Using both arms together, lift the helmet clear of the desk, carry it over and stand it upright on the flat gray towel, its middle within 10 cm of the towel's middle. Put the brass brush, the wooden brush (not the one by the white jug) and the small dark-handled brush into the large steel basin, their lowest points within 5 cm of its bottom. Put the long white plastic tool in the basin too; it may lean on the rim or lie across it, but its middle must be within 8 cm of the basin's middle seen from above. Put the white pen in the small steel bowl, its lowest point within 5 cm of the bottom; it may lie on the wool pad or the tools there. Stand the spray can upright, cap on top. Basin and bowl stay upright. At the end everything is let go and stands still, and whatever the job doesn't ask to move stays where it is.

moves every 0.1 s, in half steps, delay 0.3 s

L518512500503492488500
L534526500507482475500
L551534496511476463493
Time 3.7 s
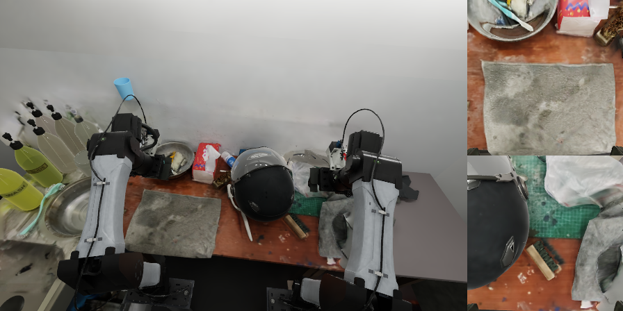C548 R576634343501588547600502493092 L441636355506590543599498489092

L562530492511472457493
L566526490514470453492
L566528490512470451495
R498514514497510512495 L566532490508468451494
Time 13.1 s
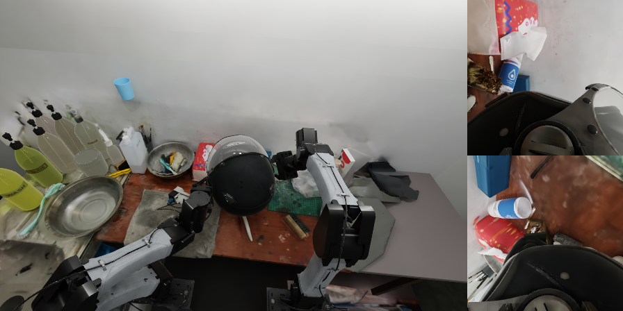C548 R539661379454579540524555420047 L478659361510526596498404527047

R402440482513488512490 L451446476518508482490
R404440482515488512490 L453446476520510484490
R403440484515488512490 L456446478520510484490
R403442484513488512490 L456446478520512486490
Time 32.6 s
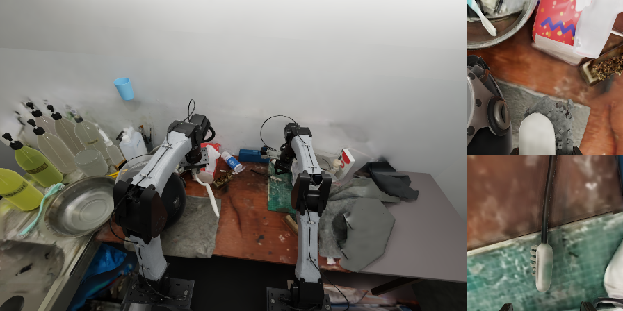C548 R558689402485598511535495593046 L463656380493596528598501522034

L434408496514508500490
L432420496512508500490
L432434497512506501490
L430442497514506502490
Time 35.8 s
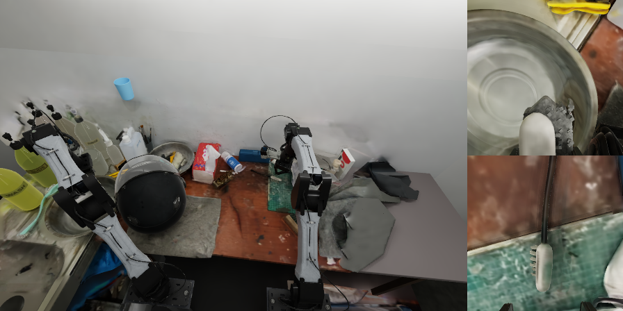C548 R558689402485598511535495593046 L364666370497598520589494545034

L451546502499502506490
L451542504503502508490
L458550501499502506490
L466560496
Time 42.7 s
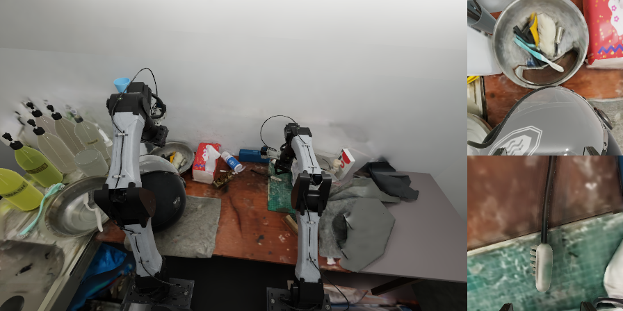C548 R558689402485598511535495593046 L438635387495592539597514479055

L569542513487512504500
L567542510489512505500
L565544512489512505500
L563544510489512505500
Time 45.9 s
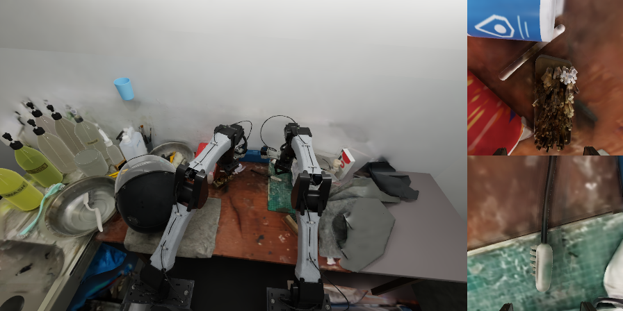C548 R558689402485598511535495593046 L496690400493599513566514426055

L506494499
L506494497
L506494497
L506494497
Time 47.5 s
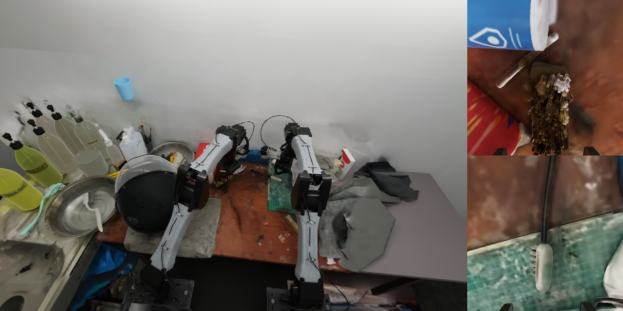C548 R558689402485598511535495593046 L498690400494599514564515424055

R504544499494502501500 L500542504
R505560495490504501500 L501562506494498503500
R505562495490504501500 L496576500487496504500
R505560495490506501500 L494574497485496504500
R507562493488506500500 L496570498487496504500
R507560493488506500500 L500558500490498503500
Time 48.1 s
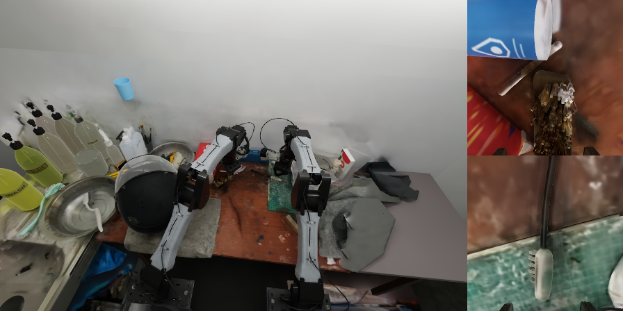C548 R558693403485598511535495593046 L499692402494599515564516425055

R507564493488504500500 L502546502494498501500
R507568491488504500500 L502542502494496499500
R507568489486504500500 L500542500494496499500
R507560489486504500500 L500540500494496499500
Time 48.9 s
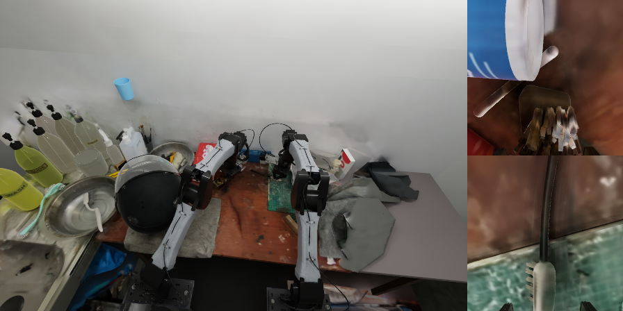C548 R558700403485598509537497593046 L499702402491599510563513424055

R507544491490504501500 L499536496494496501500
R507542493490504501500 L499536496494496501500
R507542493490504501500 L496534498494498499500
R507542493492504501500 L498532498494498499500
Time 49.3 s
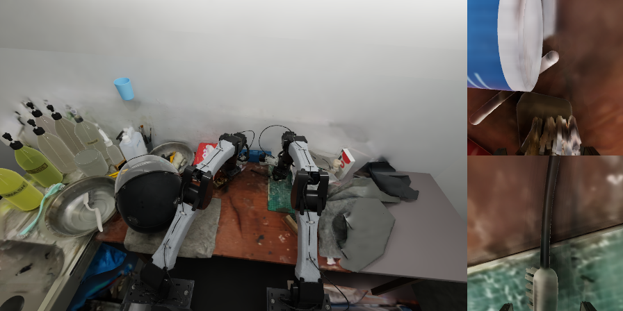C548 R558702403484598509537498593046 L499703402491599510563513424055

R507540493492504501500 L497532496494498499500
R507534493492502501460 L495530493494496501460
R503524492494502501460 L495522493494498501460
R500510496496500500476 L495514493496498501461
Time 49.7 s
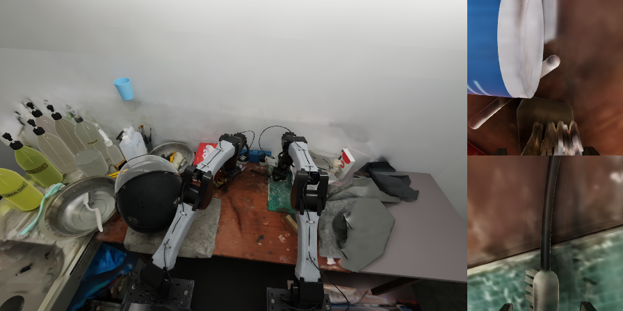C548 R558704403484598508538498593046 L499704403492599510563513424055

R500508496498500500484 L497514494496498500461
R500508498498500500484 L497514494496498501461
R500508496498500500484 L495514493
R500508498 L497514494
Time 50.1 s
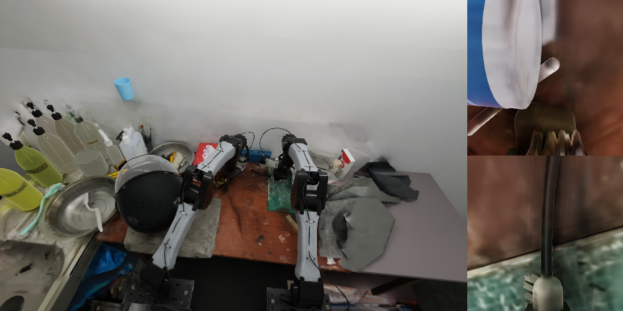C548 R559706402484599506539500592017 L499706403491599510563513424040

R500508496 L497514494
R500506498 L497514494
R500508496 L497514494
R500506498 L497514494
R500506496 L497514494
R500506498 L497514494
R500506498 L497514494
R500506498 L497484490
R500506498 L500454486
R500506498 L503452490
R500506498 L517432492507498495490
R500506498 L523416479509498493490
R500506498 L525400465509500493490
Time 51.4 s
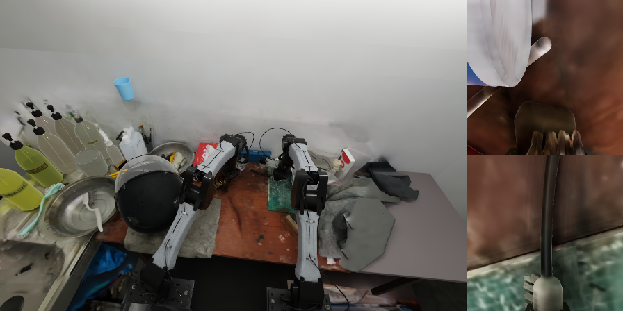C548 R559706402484599506539500592017 L498704400488599504564511424040

R494476497 L498366471515500492490
R488446497 L472332484522502489490
R490446503 L474352497524502489490
R466416516516496502490 L450358512524502489490
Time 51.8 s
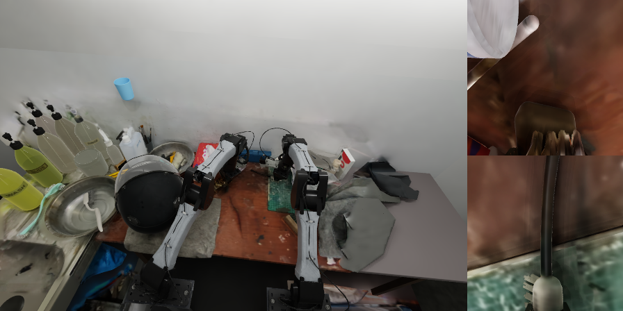C548 R559706402484599506539501592017 L498701395487599501564509424040

R443386523526494505490 L427372517519504492490
R429376521529494508490 L419380520521504493490
R420368524533494510490 L426372529530506490490
R441370523531496510490 L458382517529508492490
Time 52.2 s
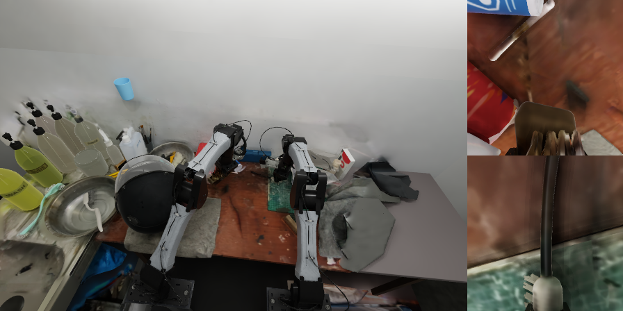C548 R558706399483599500539507592017 L491686395490599506566511426040

R447374522533496510490 L464386512527510491490
R447386520531496510490 L458396511527510493490
R436388514533496512490 L446394515527508495490
R426386513533494512490 L433384520531506496490
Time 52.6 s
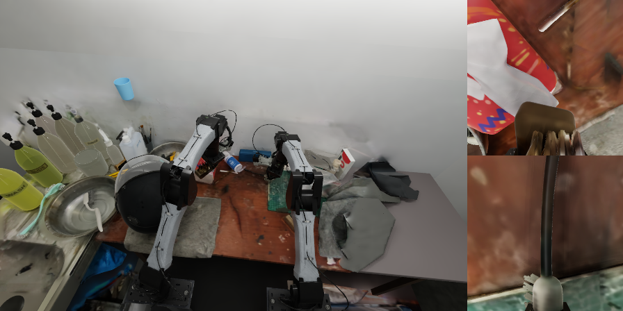C548 R549700400480598504537504593017 L480676399493599513568514428040

R424384511532494514490 L431374522533506496490
R426384511532494514490 L435366522537508497490
R428384509532494514490 L439362521537508497490
R426384509531494514490 L437366516538508499490
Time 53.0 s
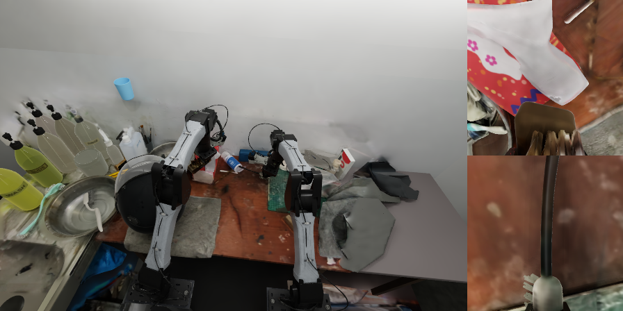C548 R541697401477597510535499594017 L470671403494598518568517429040

R424384509532494514490 L437374520542508499490
R428386509532494514490 L442392515540508501490
R421382504532494516490 L439394504532508504490
R415378505534494518490 L438390498528508505490
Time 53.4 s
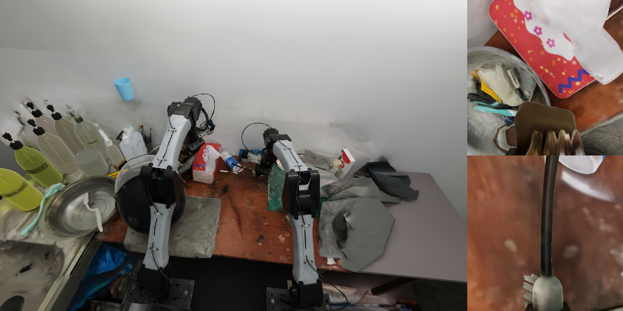C548 R533694402474595515533494594017 L460660408494595530568525431040

R405376504536492519490 L435388504533508508490
R401374502536492521490 L432402514537506509490
R401372500534492520490 L429422503527500507490
R404374498534492520490 L427410489526494505490
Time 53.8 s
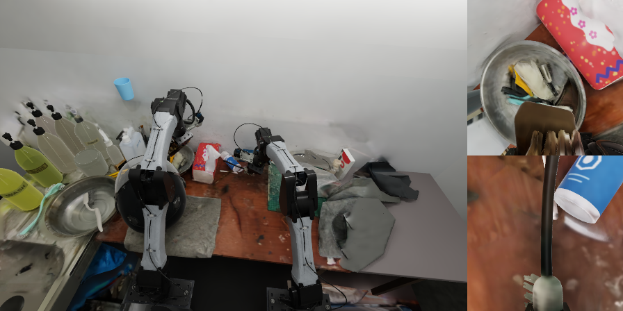C548 R523691402469592522531488594017 L449650411493591541568534435040

R405372500534492520490 L425398487530486502490
R406372496534494520490 L425390489534480500490
R406370496533494522490 L423388484536476499490
R408368494533494522490 L422392478537472497490
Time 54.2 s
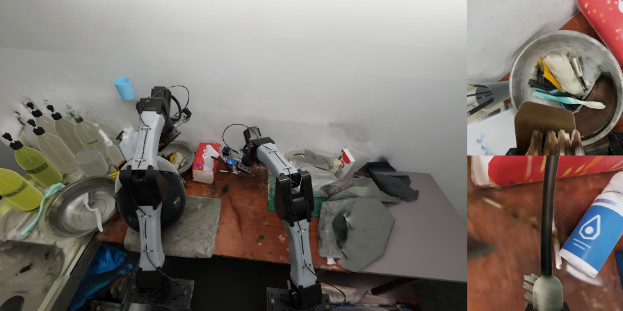C548 R509687403463588530528480594017 L436649414489588546570540441040

R410366495533492522490 L421406470531470496490
R410366495534492520490 L422422462525468495490
R410364493534492520490 L424438460517468492490
R434372496530496518490 L454442466515478496490
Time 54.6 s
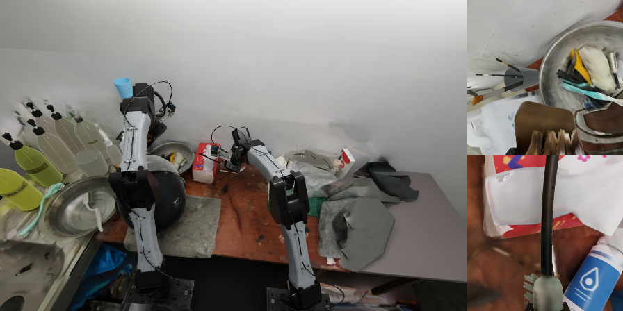C548 R494683404455581537527472592017 L420643414482582554578545457040

R436370498532496518490 L454442466513478496490
R431366503534498520490 L450450464511476495490
R419362502536496521490 L437456460511470493490
R411364499536496521490 L429476457505466491490
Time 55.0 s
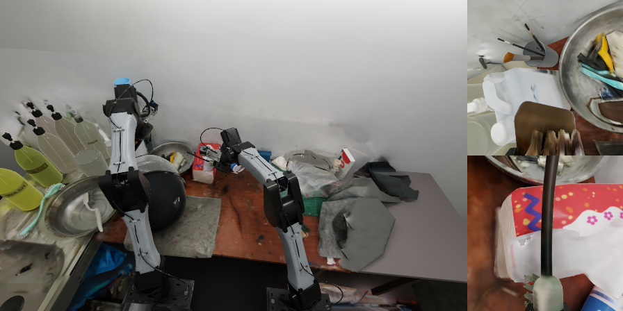C548 R483680403450577540524468592017 L409643411478583552585543468040

R435372502532498518490 L456474468505476495490
R437378504530498518490 L459482473501478494490
R435384508530498518490 L455492470501474494490
R418378510534498520490 L442502463503470492490
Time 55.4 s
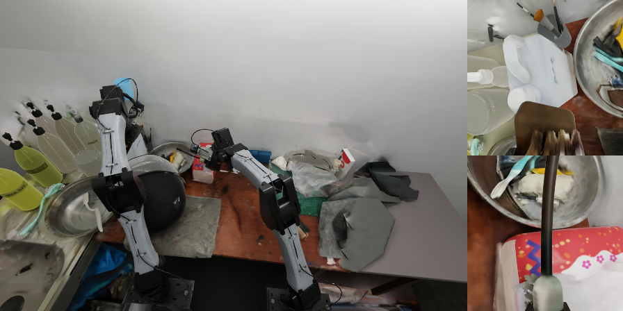C548 R470673402443568545523460589017 L397643404474585545591537482040

R407388502532496520490 L437510454499464490490
R407400500530496518490 L444510447495464489490
R417402502530496518490 L450504447497466490490
R427400503530498520490 L449516453493466489490
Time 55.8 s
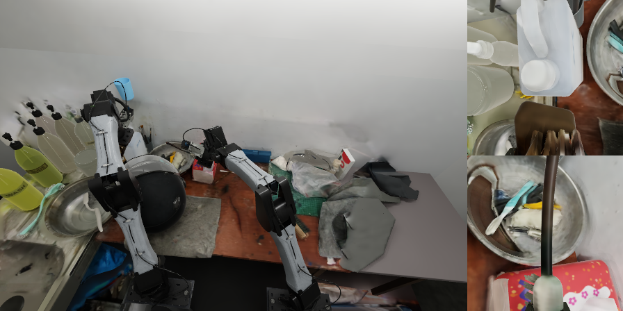C548 R460666403438560550524453585017 L389650399474589536595531493040

R453404504526500517490 L451530454490464487490
R474408501521502513490 L451536458490464487490
R488412502517502510490 L450530462493464491490
R492412503515502510490 L452520462495464493490
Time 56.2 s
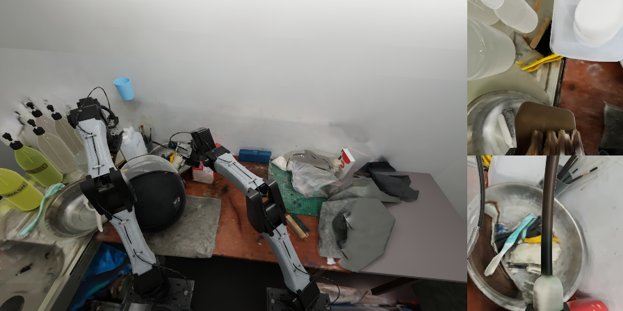C548 R448664403433553552523448582017 L381657390476594524597522509040

R490414501515502510490 L455522460495464493490
R492420499515502510490 L456528462493462493490
R494432497511502507490 L460536463495462493490
R495446495509500507490 L462540465497462496490
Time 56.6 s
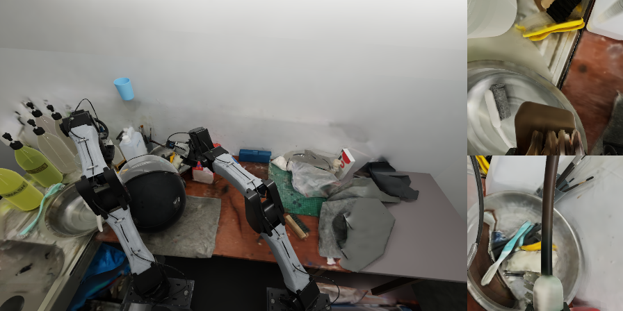C548 R448662404432551553524447581017 L373667383481598511596515525040

R497448496507500507490 L468546466498462498490
R500462496505500505490 L474546465496462498490
R502464496505500505490 L482540466500466502490
R502470496 L485530474505472507490
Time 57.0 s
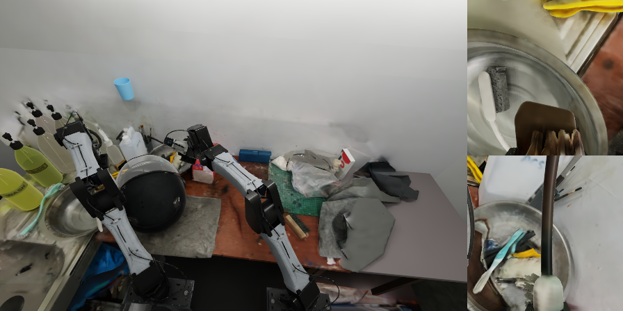C548 R447658404432548555525445579017 L368678378486599503591511540040

R502470496 L493504477505480507490
R502478496 L494478483509488511490
R500492498 L489464495512494516490
R500506498 L493466495510496515490
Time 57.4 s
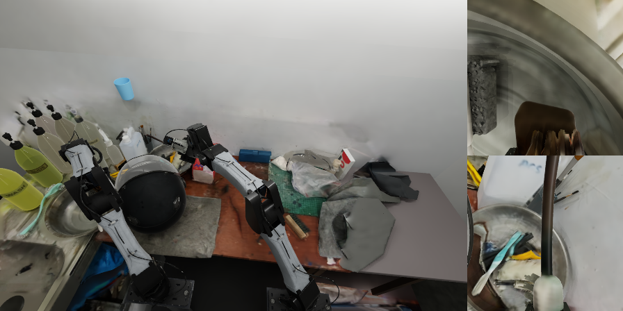C548 R447655404431546556526444578017 L366697372493600495583509555040

R500516500 L493468493508498513490
R500518500 L490458497508498513490
R500518500 L490456497508498513490
R500516500 L492464497507498511490
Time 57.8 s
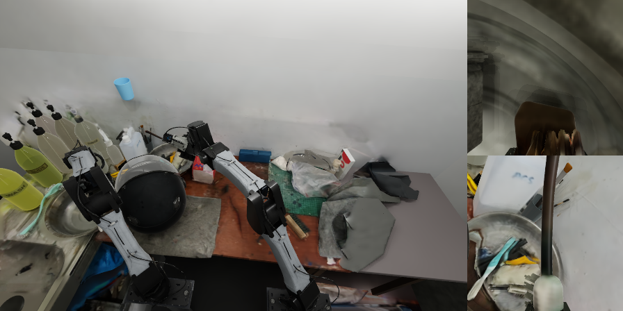C548 R447652404430544557527443577017 L367701371491600496582509556040

R500516500 L492472497507498511490
R500516500 L494476497505498511490
R500516500 L494476497505498509490
R500512500 L495480495503498508490
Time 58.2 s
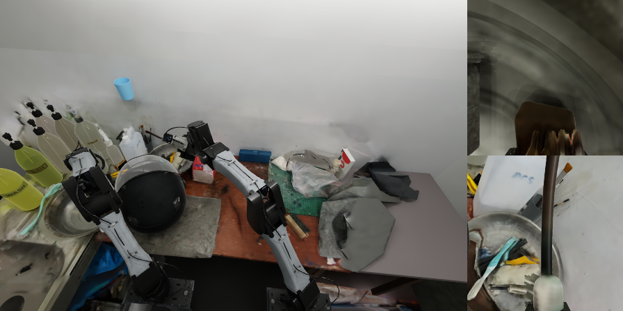C548 R447652404431544557527443577017 L367702370490599498582509557040

R500508500 L495482495503498508490
R500506500 L495480495503498508490
R500504502 L494480497501500506490
L494482497501498506490
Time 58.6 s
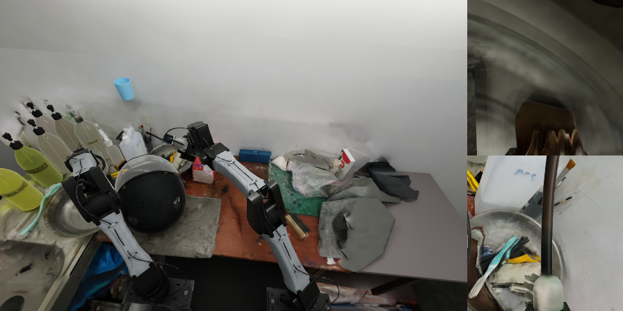C548 R447653404431545557527443578017 L367702370489599499582510557040

L494482497501498506490
L494482497501500506516
L494482497501498506516
L494480497501498506514
L494476499503500506500
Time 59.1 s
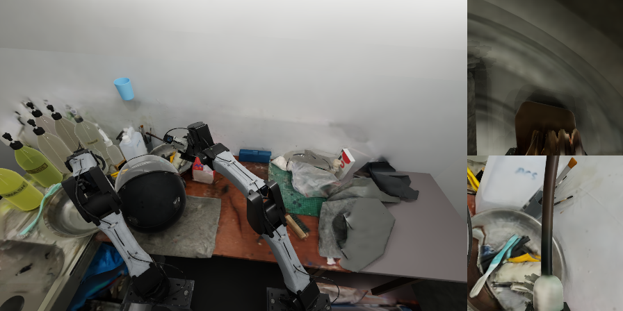C548 R447653404431545556527443578017 L367702370489599499582510557040

L494476501503500506500
L494476501503500506500
L494474503503500506500
L496478503
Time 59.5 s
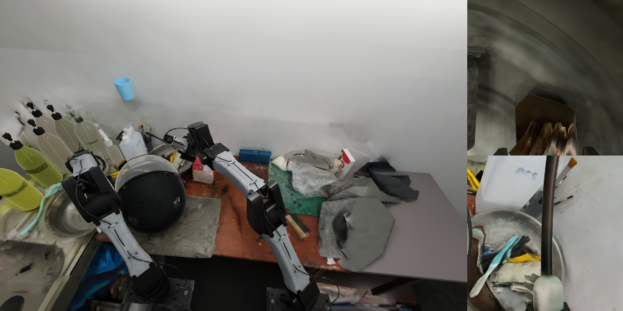C548 R447653404431545556527443578017 L367703370488599498581510557054

L498486504
L500496502
R500506500
R500508500
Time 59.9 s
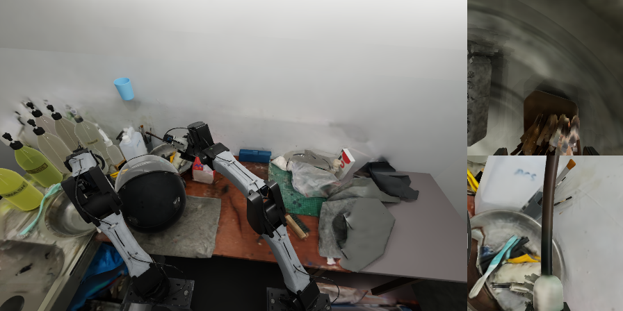C548 R447653404431545557527443578017 L366700370486599499581512558054

R500508500
R500508500
R500508500
R500508500
R500508500
R500508500
R500506500
R500506500
R500506500
R500506500
R500506500
R500506500
R500506500
R500506500
R500506500
R500506500
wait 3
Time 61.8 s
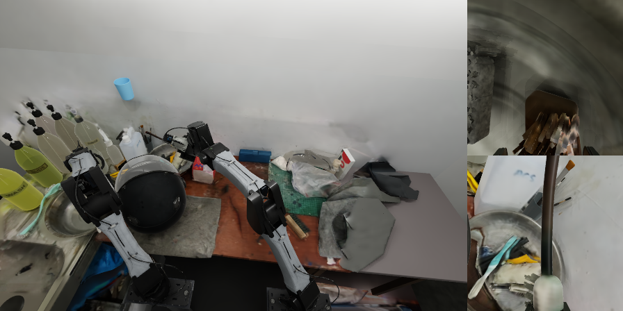C548 R447653404431545557527443578017 L366700370485599500581512558054

L496468503502500498500
L491438509
L489396523512494498500
L485376536525486497500
L505382537527482491492
L521390539530480488492
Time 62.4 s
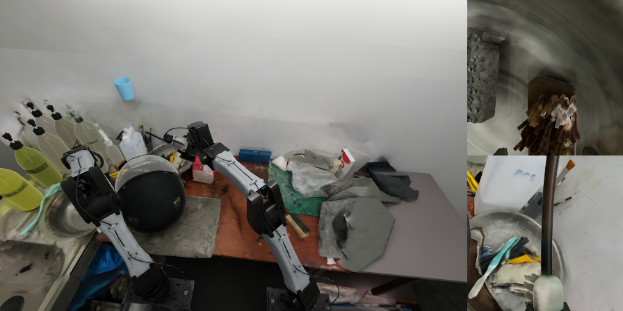C548 R447653404431545557527443578017 L366694369487599498581512558054

L547408544528478483492
L564418550528478483495
L584430553529478481493
L598428557529480481495
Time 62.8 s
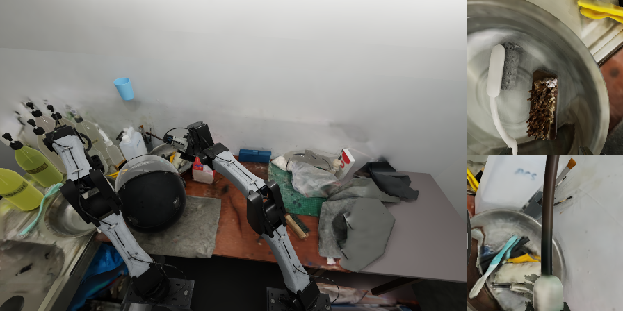C548 R447653404431545556527443578017 L368668373487598511575502566045

L603414549532478484495
L601392543540478489500
L605384533542476489500
L608396522536476484500
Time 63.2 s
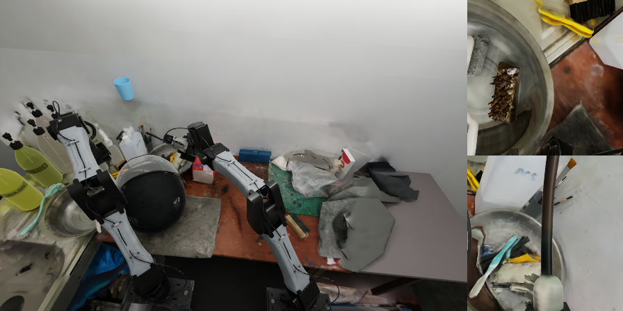C548 R447653404431545556527443578017 L381660381493598521568490573038

L611416516525476479500
L609430514517478474500
L607430513519478476500
L603420515527476481500
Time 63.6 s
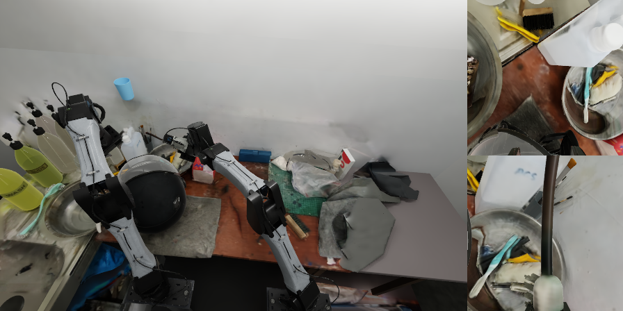C548 R447653404431545556527443578017 L398640386491591540560473575036

L595428512529476481500
L582434508528476483500
L552464501516480486500
L539496513507484489500
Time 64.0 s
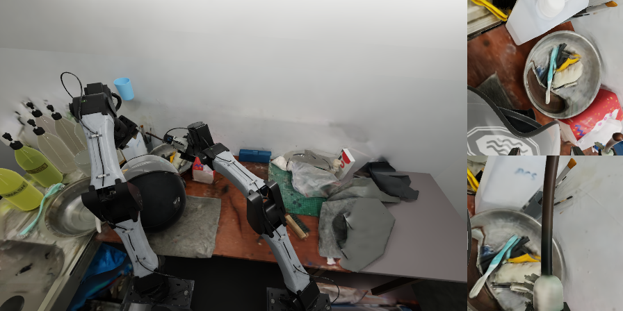C548 R447653404431545556527443578017 L415629389495587549550459576036

L529518526503486492500
L531524526501490494500
L524516517501492494500
L513510512500494498500
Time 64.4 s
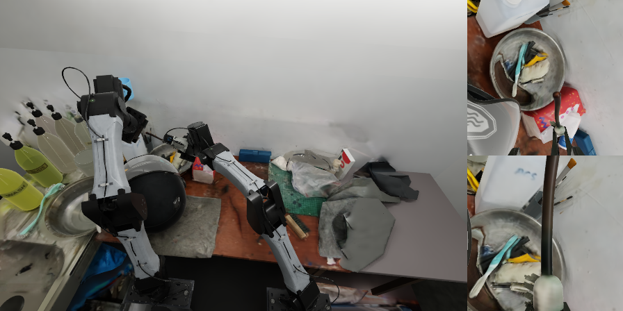C548 R447653404431545556527443578017 L424624391496581558542449575036

L505508509
L503512510
L503516510
L505516511
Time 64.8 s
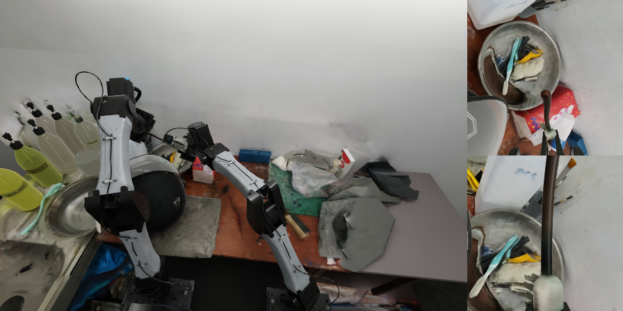C548 R447653404431545556527443578017 L427627394496581558538447576036

L505516511
L505512509
L503508504
L502508502
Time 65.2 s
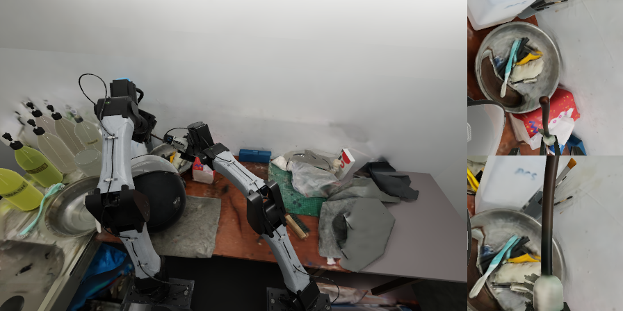C548 R447653404431545556527443578017 L427629395496581558538447576036

L502506502
hold
hold
hold
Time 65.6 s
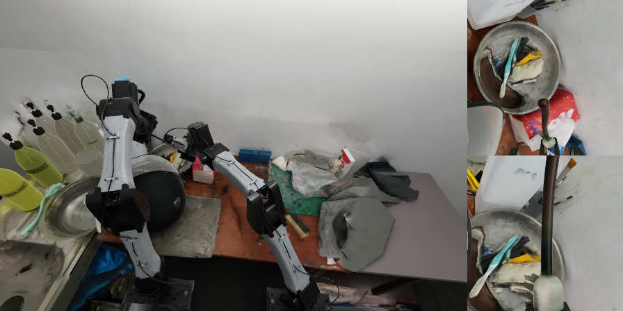C548 R447653404431545556527443578017 L427630396495581558537448577036

L501516510
L499528520
L500528516
L500528514
L500528516
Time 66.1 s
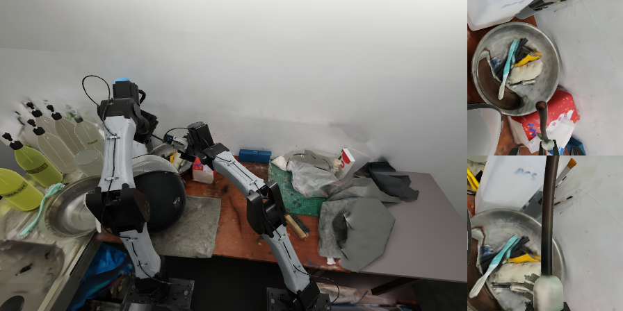C548 R447653404431545556527443578017 L427631398495581559538447576036

L500532516
L500528514
L500524514
L498526514
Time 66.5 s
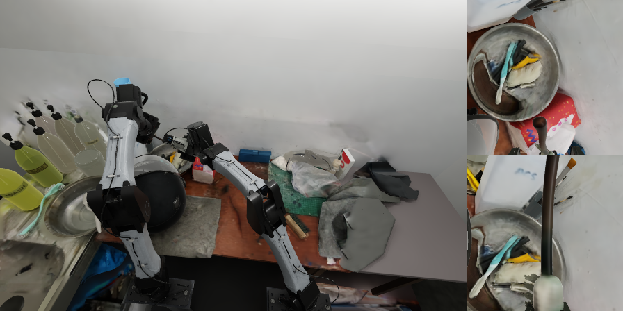C548 R447653404431545556527443578017 L427634400495581559538447576036

L498530514
L498534514
L498532514
L500528512
